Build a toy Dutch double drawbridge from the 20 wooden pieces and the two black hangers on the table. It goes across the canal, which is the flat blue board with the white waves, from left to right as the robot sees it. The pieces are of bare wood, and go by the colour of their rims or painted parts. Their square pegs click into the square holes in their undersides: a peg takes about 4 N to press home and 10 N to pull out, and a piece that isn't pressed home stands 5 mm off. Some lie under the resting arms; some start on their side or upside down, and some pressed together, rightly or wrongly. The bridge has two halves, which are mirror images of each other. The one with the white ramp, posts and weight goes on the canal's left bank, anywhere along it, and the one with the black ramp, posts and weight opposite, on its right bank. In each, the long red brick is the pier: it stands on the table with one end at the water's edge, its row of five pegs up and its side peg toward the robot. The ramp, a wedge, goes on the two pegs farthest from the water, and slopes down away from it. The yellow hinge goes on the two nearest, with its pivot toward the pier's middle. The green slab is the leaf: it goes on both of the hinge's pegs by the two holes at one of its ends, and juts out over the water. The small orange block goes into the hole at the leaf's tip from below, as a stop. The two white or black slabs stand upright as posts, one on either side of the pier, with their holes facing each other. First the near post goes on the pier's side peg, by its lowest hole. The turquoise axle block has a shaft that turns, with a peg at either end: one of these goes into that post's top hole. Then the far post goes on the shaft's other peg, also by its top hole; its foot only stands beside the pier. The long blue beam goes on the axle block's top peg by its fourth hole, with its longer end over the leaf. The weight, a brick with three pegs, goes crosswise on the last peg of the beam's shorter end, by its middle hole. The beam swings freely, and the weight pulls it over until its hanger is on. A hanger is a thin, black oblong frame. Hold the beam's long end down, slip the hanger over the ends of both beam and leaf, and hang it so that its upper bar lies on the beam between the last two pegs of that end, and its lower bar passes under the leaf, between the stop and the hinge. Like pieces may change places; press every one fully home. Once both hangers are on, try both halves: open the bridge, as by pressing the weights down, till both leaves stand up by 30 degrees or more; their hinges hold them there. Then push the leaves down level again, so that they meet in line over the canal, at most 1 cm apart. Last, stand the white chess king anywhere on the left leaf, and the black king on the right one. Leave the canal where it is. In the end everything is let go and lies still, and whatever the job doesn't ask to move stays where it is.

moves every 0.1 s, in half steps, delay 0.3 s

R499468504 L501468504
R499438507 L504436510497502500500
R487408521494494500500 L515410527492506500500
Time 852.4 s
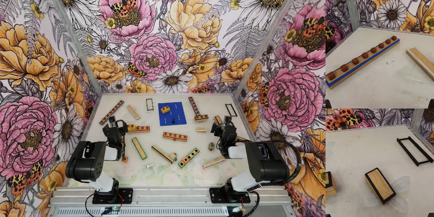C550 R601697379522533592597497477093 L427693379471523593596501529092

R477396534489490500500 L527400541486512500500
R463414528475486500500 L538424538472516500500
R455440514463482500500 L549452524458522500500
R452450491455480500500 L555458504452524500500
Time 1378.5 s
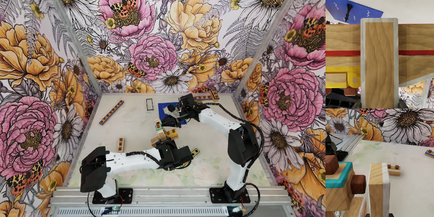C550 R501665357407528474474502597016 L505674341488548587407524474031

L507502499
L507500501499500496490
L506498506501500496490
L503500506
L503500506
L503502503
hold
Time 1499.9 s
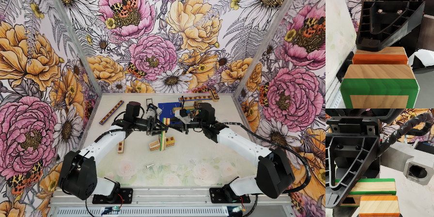C550 R510653351402519510507486599031 L509652341598515484512402484031

R470460470516484518490 L520514475490512501490
R473458470516494516490 L520514475490512501490
R475458474511502509490 L517516477490510501490
R475458474514498500490 L517516477492510503490
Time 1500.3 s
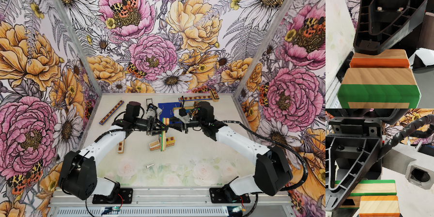C550 R509652351402518506503484599031 L510652341598514484512402483031

R476458476514492494490 L516516479492510503490
R480466483511492497490 L511512486493506501490
R484476490508496500490 L507512493494502503490
R487484493507498504490 L506512497494500503490
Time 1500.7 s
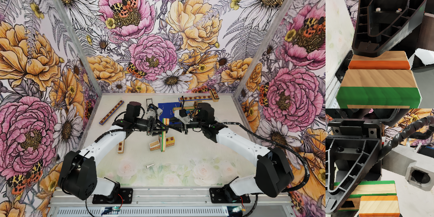C550 R509652350402519508505485599030 L510652340598514483511402484031

R490488496504500504490 L503512500
R490488496504500504490 L503512500
R493494499503502503490 L500510503497498503490
R497498503501504501490 L497508506
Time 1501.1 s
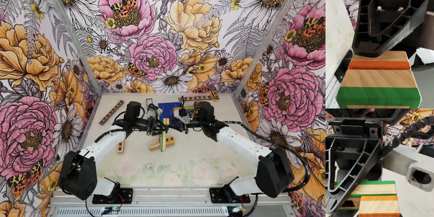C550 R509652350402520507504485599030 L510652340598514482511402483030

R501502504499506499490 L496506507497496503490
R504506507497508497490 L494506508497494503490
R503506506497508497490 L496506507
R503506506497508497490 L496506507
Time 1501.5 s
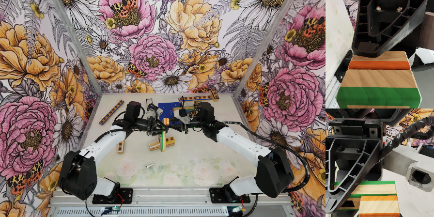C550 R509652350402519507505484599030 L510652340598514483511402483030

R503506506497508497490 L496506507
R503506506497508497490 L497506506
R503506506497508497490 L497506506
R503506506497506497490 L496506507
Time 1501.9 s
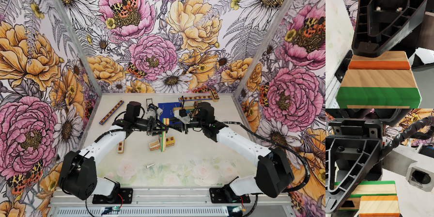C550 R509652350402518508505485599030 L510652340598514483511402483030

R503506506497506497490 L497506506
R503506506497508497490 L497506506
R503506506497506497490 L496506507
R503506506496506496490 L497506506
R503506506496506496490 L497506506
R503506506497506497490 L497504506
R503506506497506497490 L497506506
R503506506497506497490 L497506506
R503506506496506496490 L497506506
R503506506496506496490 L496504507
R503506506497506497490 L497506506
R503506506497506497490 L497506506
R503506506497506497490 L497504506
R503506506497506497490 L497504506
R503506506497506497490 L497504506
R503506506497506497490 L497506506
R503506506497506497490 L497504506
R503504503497506497490 L497504506
R503504503 L497504506
R503504503 L497504506
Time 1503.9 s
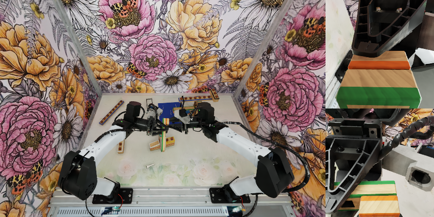C550 R509652350402518508505485599030 L510652340598514483511402483030

R501504501 L496504504
R503504503 L496504504
R504506504 L496500504500496500490
R508510506497504497490 L494496506503498500490
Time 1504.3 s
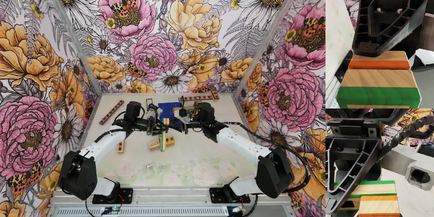C550 R509652350402519509506485599030 L510652340598514483511402484030

R511514509494506497490 L491496508503496500490
R511518509493506496490 L490494510504494499490
R511518509492506494490 L489492511504494499490
R511518509493506493490 L490492510504494499490
R511518509494506494490 L490492510504494499490
R511518509494506494490 L490492510504494499490
R511518509494506494490 L490492510504494499490
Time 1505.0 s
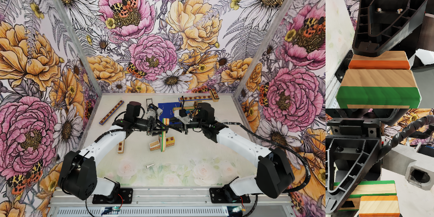C550 R509652350402518509506485599030 L510652340598514483511402484030

R511518509494506494490 L490492510504494499490
R511518509494506494490 L490492510504496499490
R511518509494504494490 L490494510504496499490
R511518509494504494490 L490494510504496499490
R511518509494504494490 L490494510504496499490
R511518509494504494490 L490494510504496499490
R511518509494504494490 L490492510504496499490
R511518509494504494490 L490494510504496499490
R506510503497502497490 L496496504503498500490
R500500500500500500490 L500500500500500500490
L500498500500500500527
L499498501500500500527
L500500500500500500523
R499488501506498503490 L501500493
R497484500510496504490 L501502490494504500500
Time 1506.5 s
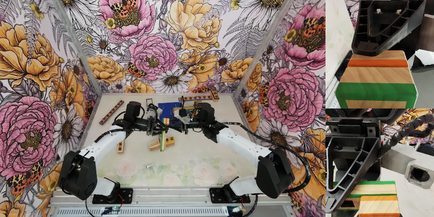C550 R510654350403520510508488599031 L509652341598514485512402483055

R499484501510498504490 L501502487494504500500
R499484501510498504490 L501504487493504501500
R497484500510496504490 L501504487493504501500
R497484500510496504490 L497508477493502501500
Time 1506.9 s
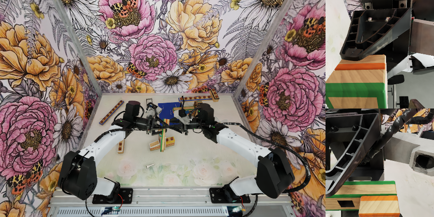C550 R510655350403521510508490599031 L509651342598514486511402481056

R499484501510498504490 L494510466494498500500
R499484501510498504490 L492514452494494500500
R499484501508498503490 L489516443493494499500
R499486501508498503490 L494516458490496499500
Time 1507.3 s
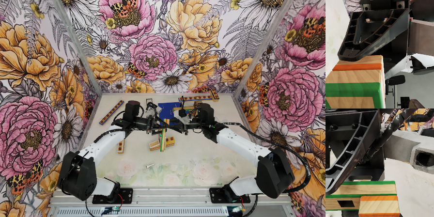C550 R510654350403521510508489599031 L509651342598514488512403479056

R499486501508498503490 L499518462489496500500
R499486501508498503490 L502518465489498500500
R499486501508498503490 L500520460489498500500
R499486501508498503490 L499520465489498500500
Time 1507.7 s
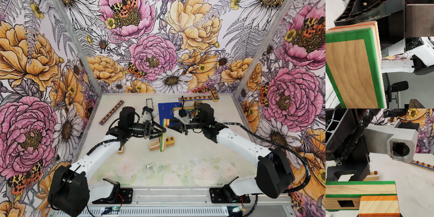C550 R510654350403520510508490599031 L506651336599513495512403477056

R499486501511498503490 L501520473487502501500
R499486501511498503490 L503520475487502501500
R499486504510498501490 L503522472487502501500
R497486503508498503490 L502522467489502503500
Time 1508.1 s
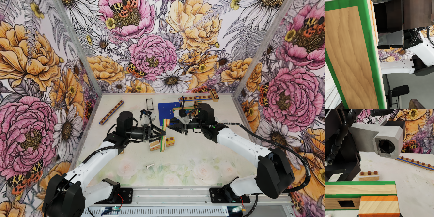C550 R510654350403520510508490599031 L505651333599512499512404476056

R499486504508498503490 L501522470489502503500
R499486504508498503490 L503524475487504501500
R499486504510500501490 L503524477486504503500
R499486504510500501490 L504522479486506503500
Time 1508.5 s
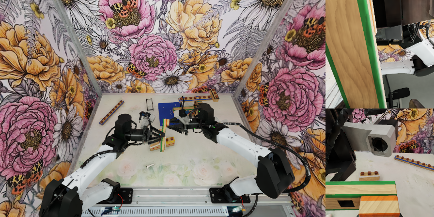C550 R510654350403520509507490599031 L505651331599512501512404476056

R499486504510500501490 L506522483486506503500
R499486504510500501490 L506522483486506503500
R499486504508500503490 L506524483486506503500
R499486504508498503490 L506522480486508503500
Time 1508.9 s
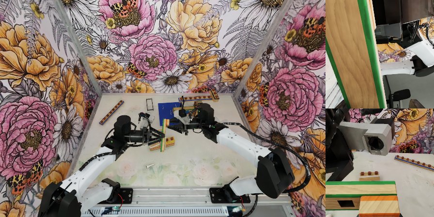C550 R510654350403520509507490599031 L504651330599512502512404476056

R499486504508498503490 L506522480487508501500
R499486504508498503490 L506522480486508503500
R499486504508498503490 L506522480486508503500
R499486504508498503490 L506522480487508504500
R499486504508498503490 L506522480487508504500
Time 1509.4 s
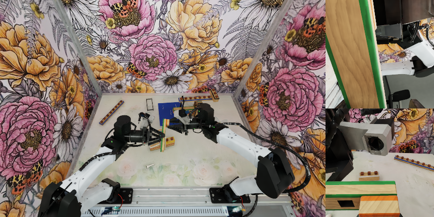C550 R510654350403520510508490599031 L504651331599511502512404476056

R499486501508500503490 L506522480487508504500
R499488501506500503490 L504522482487508504500
R499492501 L504524482486508503500
R499492501 L504522484489506503500
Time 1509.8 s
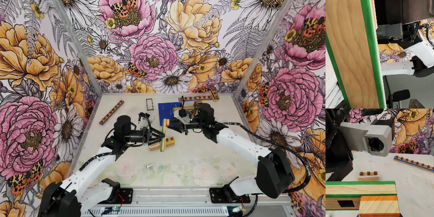C550 R510654350403520510507488599031 L505651330599511502512404476056

R499492501 L503522486489506503500
R499492501 L503522486489506503500
R499492501 L503522486489506503500
R499494501 L503522486489506503500
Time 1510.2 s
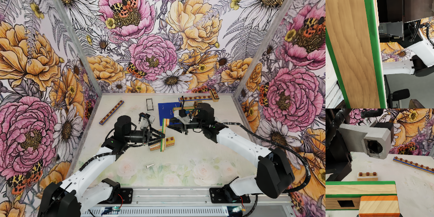C550 R510653350402520510507487599031 L505651330599512502512404476056

R499494501 L503522486489506503500
R500494500 L503522486489506503500
R500496500 L503522486489506503500
L501518487489506503500
R500496500 L501512490490504501500
L500508494493504501500
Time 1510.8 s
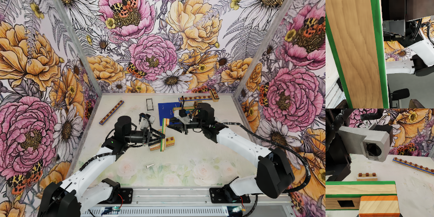C550 R510653350402519510507486599031 L505652329599512501512403477056

R500496500 L500508494493502501500
L501506496
L500506497
L503506494489506500500
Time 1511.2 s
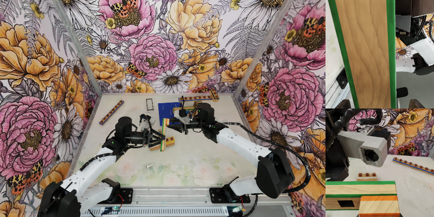C550 R510653350402519510507486599031 L505653329599512500512403479056

L504508493483508500500
L503508494484508499500
L503508497489506500500
L501504499493504499500
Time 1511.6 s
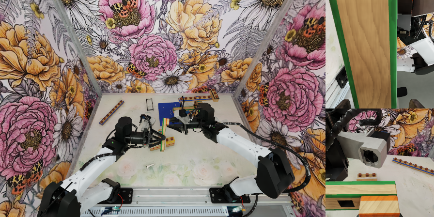C550 R510653350402519510507486599031 L505653328599512498512402481056

hold
L503504500
L501504501
L501504501
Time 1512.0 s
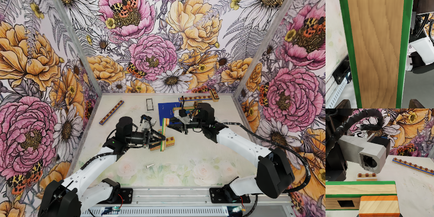C550 R510653350402519510507486599031 L505654328599512496511402485056

L501504501
L501504501
L501504501
L501504501
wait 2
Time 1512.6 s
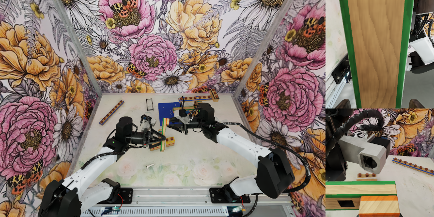C550 R510653350402519510507486599031 L506654328599512496511402486056

hold
hold
L500502500500500500460
L500502500500500500460
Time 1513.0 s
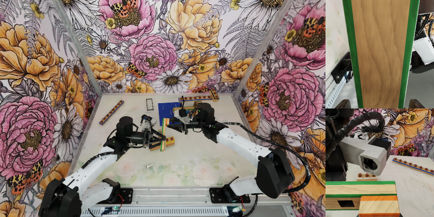C550 R510653350402519510507486599031 L506654328599511495511402486056

L500502500500500500463
L500502500499500501470
L500502500499500501470
L500502500499500501470
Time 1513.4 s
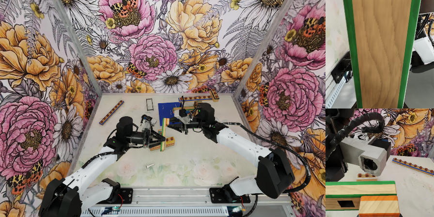C550 R510653350402519510507486599030 L506654328599511495510402486031

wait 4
R500500500500500500525
R500500500500500500525
R500500500500500500522
L500496500
L500492500507500499490
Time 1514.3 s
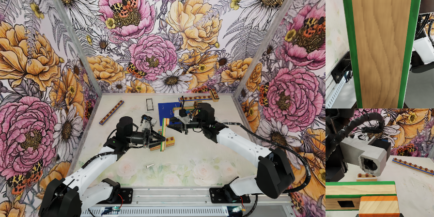C550 R510652350402519510508486599054 L506655328599512495511401488031

L501490501507500499490
R518500499 L501490501507500499490
R533498499 L500490503506500497490
R537498497 L500488503506500497490
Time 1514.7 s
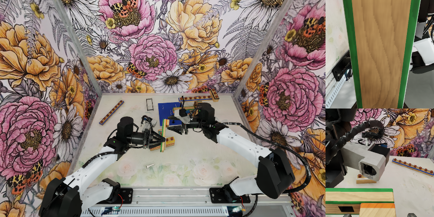C550 R510652350402518510508486599054 L506656327599513495512401489031

R534506492 L500488503507500496490
R527516485494494494500 L501488501507500496490
R524522485493494496500 L501488501506500497490
R523524486493494496500 L501488501506500497490
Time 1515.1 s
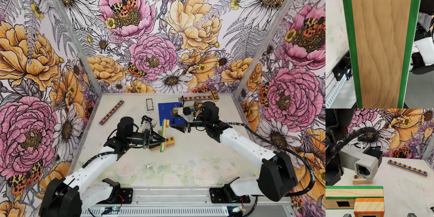C550 R514648352402516513510483598054 L506656327599513495512401489031

R523522486493494496500 L501488501507500496490
R523526486492494494500 L501488501506500497490
R523528486492496494500 L501488501506500497490
R517528486490496496500 L500488503506500497490
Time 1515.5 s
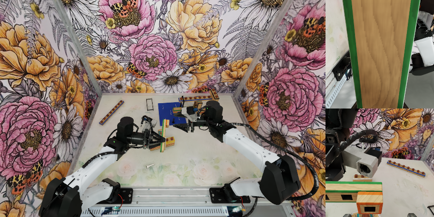C550 R517647351402516513510482598054 L506656327599513495512401489031

R511528486490496496500 L500488503506500497490
R507530487490494496500 L501488501506500497490
R506534489490496496500 L501488501506500497490
R504534490490496496500 L501488501507500496490
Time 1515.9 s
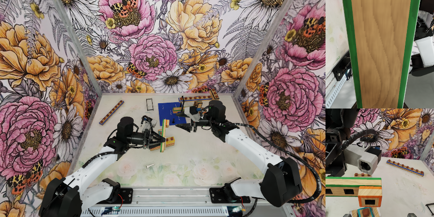C550 R520646351402516513510482598054 L506656327599513495512401489031

R504534490490496496500 L500488503506500497490
R504534490490496496500 L500488503506500497490
R506534492490496496500 L501488501506500497490
R506534492490496496500 L501488501507500496490
R504534493490498496500 L501488501506500497490
R503534492492498494500 L500488503506500497490
R503534492492498494500 L501488501506500497490
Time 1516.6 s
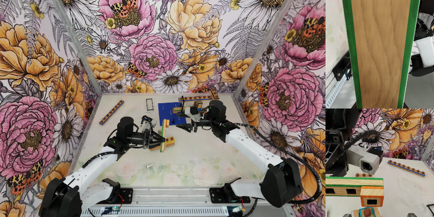C550 R520646350402516512509482598054 L506656327599513495512401489031

R503534492492498494500 L501488501507500496490
R504534493490498496500 L501488501506500497490
R504534493490498496500 L500488503506500497490
R504528493490498496500 L500488503507500496490
R503522494493498496500 L501488501506500497490
R503522494493498496500 L501488501506500497490
R503520494494498497500 L501488501507500496490
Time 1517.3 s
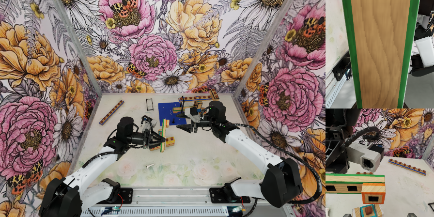C550 R520648350402517512509483598054 L506656327599513495512401489031

R501518496494498497500 L500488503507500496490
R501518496494498497500 L501488501506500497490
R501518496494498497500 L501488501506500497490
R501518496494498497500 L501488501506500497490
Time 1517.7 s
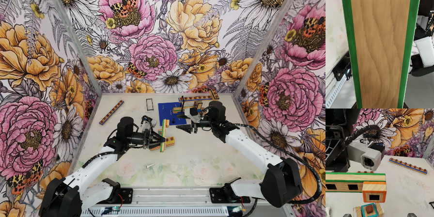C550 R520648350402517511509484598054 L506656327599513495512401489031

R501518496494498497500 L500488503507500496490
R501518496494498497500 L500488503507500496490
R501516496 L501488501506500497490
R501514496 L501488501506500497490
R501512499 L501488501506500497490
R501508499 L501488501506500497490
R501508499 L501488501506500497490
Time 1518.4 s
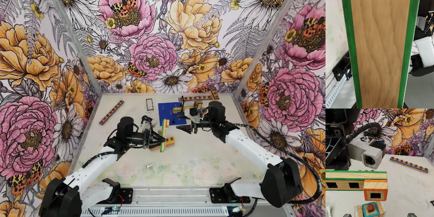C550 R520649350402518511508485598054 L506656327599513495512401489031

R501508499 L500488503506500497490
R499510493490508499500 L500488503506500497490
R497514486482516499500 L501488501506500497490
R496514482476526499500 L501488501506500497490
R496506482473530501500 L501488501506500497490
R497504489473534504500 L500488503506500497490
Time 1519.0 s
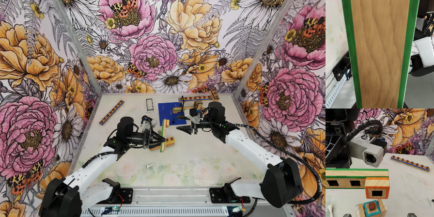C550 R521651349403520512510488599054 L506656327599513495512401489031

R501506496475536506500 L501488501506500497490
R503506500475538508500 L501488501506500497490
R506502500476538510500 L501488501506500497490
R508498503476540513500 L507484527513500501490
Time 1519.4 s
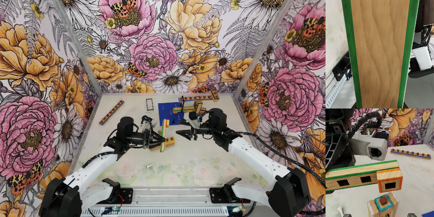C550 R521653343405523522522501597054 L506656327599513495512401489031

R510494504477540514500 L514478551523500506490
R510494507477540517500 L522478588532500513490
R510494510479540518500 L525484608540502520490
R510494513480540520500 L522504619542504526490
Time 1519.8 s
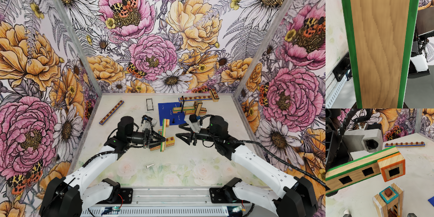C550 R522656341409524533537514592054 L507654330599514494513402486031

R510490516482540521500 L519524619542506531490
R510486516482540524500 L518548603538510535490
R508484517483540525500 L520564591535514541490
R510482518483542528500 L521584572531520545490
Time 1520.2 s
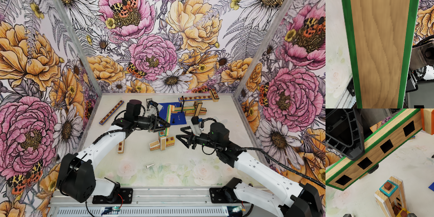C550 R523658339414525545550527582054 L513650350597523495520408466031

R508480520483546528500 L524598558528524551490
R508478523483550531500 L524618533524532561490
R507476524484552532500 L524630510522540568490
R508474525484556535500 L514634477522548576490
